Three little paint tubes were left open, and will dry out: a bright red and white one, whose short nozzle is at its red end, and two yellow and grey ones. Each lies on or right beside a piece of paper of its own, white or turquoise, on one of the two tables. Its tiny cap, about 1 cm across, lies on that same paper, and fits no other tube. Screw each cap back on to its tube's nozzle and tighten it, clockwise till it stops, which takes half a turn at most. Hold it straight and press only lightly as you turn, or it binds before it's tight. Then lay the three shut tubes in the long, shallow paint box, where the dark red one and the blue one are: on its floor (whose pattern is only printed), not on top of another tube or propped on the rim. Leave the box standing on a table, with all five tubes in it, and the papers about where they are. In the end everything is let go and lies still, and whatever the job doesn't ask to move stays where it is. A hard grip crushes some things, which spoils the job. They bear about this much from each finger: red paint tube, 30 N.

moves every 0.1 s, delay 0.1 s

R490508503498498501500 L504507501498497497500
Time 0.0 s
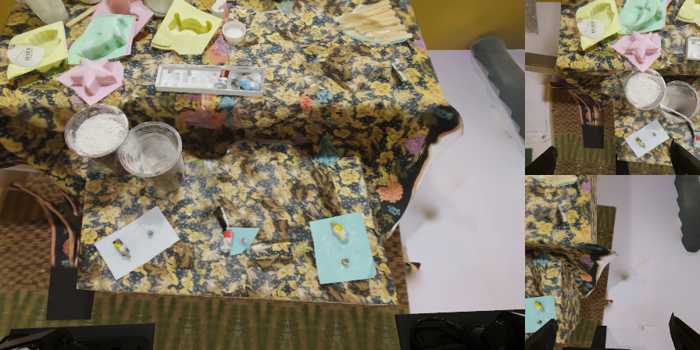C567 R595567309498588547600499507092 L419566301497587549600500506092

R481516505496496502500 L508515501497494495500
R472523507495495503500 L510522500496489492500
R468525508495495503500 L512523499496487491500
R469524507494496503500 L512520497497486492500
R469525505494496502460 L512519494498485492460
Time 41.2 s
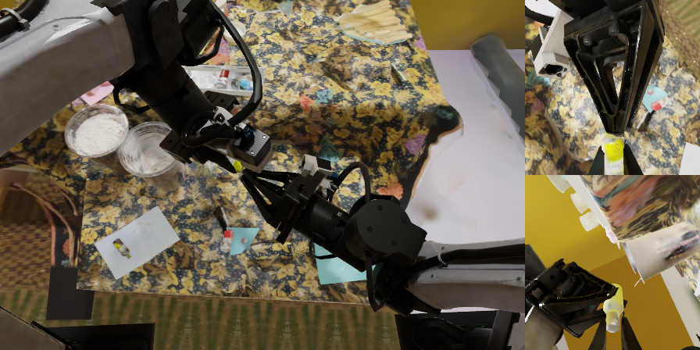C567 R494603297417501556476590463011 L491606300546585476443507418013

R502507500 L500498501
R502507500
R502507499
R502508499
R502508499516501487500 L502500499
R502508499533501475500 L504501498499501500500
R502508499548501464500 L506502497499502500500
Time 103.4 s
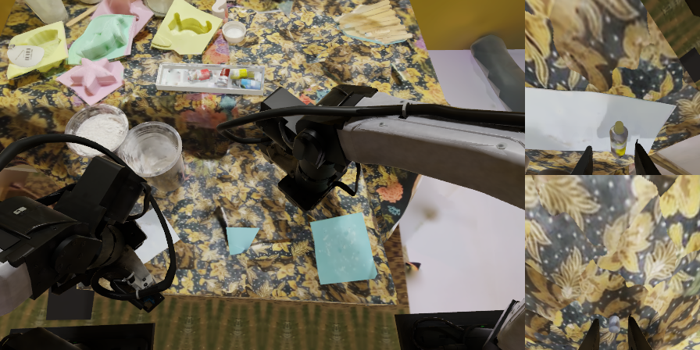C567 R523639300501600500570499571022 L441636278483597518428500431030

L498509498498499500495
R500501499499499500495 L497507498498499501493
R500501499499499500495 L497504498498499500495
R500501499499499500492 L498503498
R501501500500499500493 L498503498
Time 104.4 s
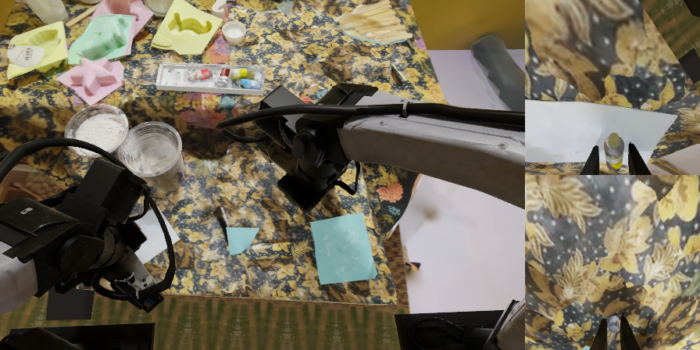C567 R522639300501600500570499572009 L440638277482597516428498430022

R502501499499500499506 L501500499500500500495
L501500499500500500495
L501500500500500500492
L501500500500500500492
L501500500500500500494
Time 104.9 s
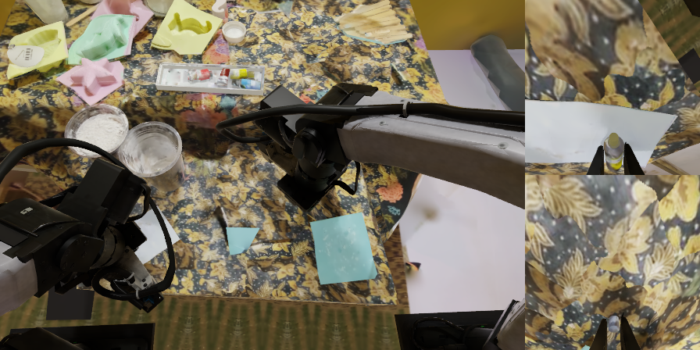C567 R522639300501600500570499572009 L439639277482597516428498430011

L501500500500500500495
L500500500500500500495
L500500500500500500495
L500500500500500500506
hold
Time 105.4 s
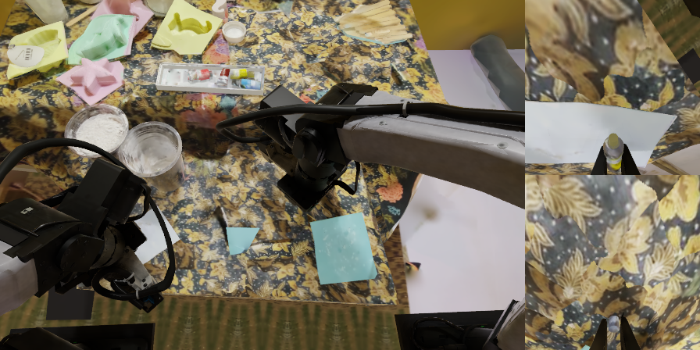C567 R522639300501600500570499572009 L439639277482597516428498430010

hold
hold
L502491505506500497500
L505481510512500495500
L510475508510497494500
L512475504505494495500
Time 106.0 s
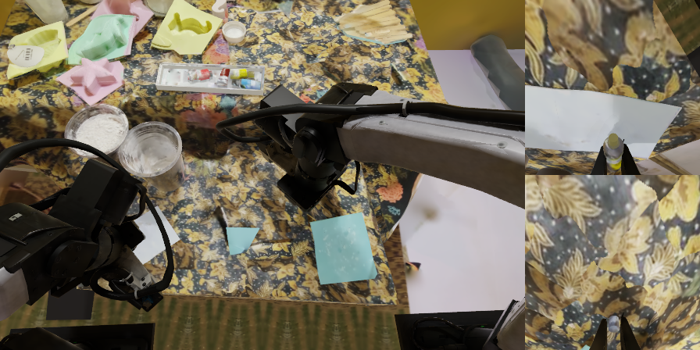C567 R522639300501600499570499572009 L440635279485596524429506430010

L521480502500487495500
L532480507500481494500
L536486505499476494500
L537490502498473495500
R498493501502500502500 L537492500499471496500
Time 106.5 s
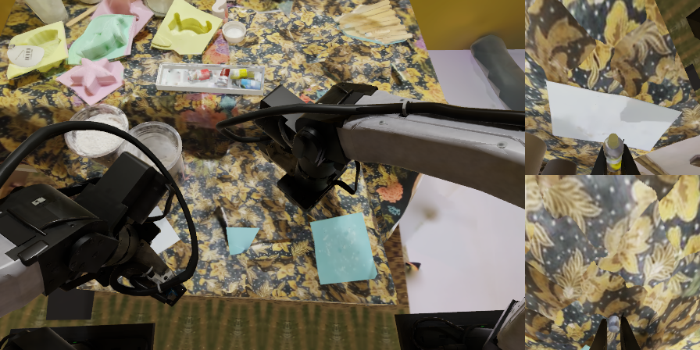C567 R522639300501600499570499572009 L450632277483598514441501419010

R497485503504500504500 L538493499500470497500
R496477504506500506500 L538494497501470498500
R494469505507500508500 L538495495502469499500
R492465503509499510500 L537496493502469501500
R490463502510498511500 L537497491503470502500
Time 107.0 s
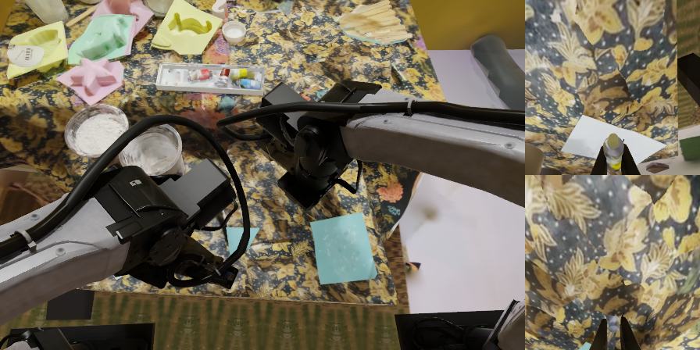C567 R522636301499600502570499571009 L463632273476597504469496405010

R490470495513497514500 L526504496504477501500
R489478490515495517500 L516510500504484499500
R492481482515494518500 L507513503503491498500
R492480478515494519500 L503516502502495498500
R494479477515494519500 L498514499
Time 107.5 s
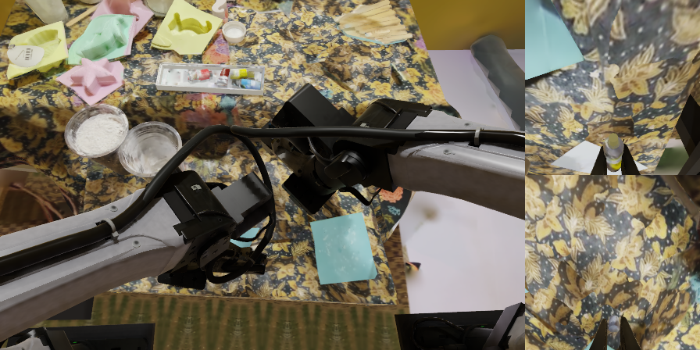C567 R519630300478595520568500574009 L469637272475597503487499401010

R494478477515495519500 L497510498
R493477480515495519500 L499506499
R491477483515496519500 L500504500
R489476488515498519500 L500503500
R488475490515499519500 L500502500
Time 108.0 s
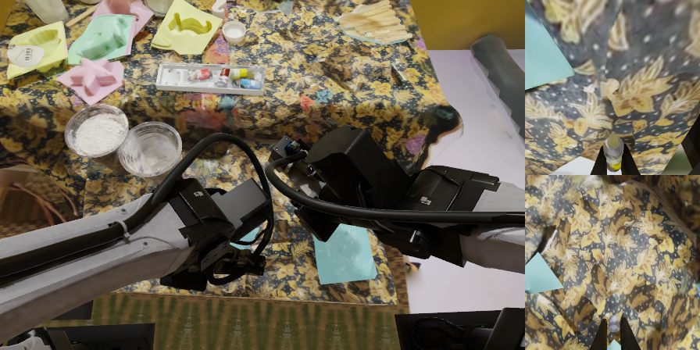C567 R515625295453581537562500578009 L469639272475597502487499401010

R487473494514500519500 L500502499500500500517
R486472498514501519500 L500502499500500500517
R483471502514502520500 L499502499500499501509
R482472503513502520500 L499502499
R482475504512502519500 L502495501502499498500
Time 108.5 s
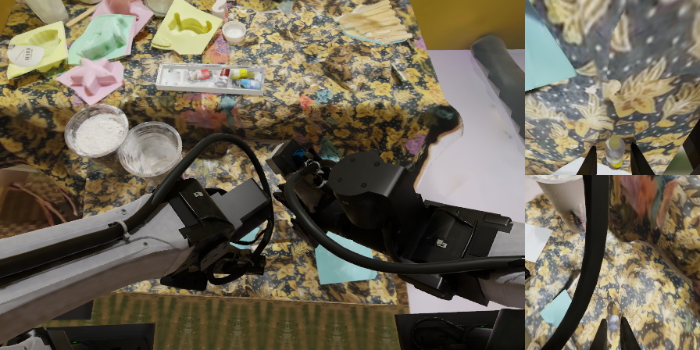C567 R506615297434555551561500579009 L469639272475597503488499401026

R481480505512502518500 L504488503504499495500
R482490504511501517500 L507482505506499492500
R485496502510500516500 L509476507508500489500
R492499497510499515500 L505476504504500489507
R496499492511497514500 L500478500499500490507
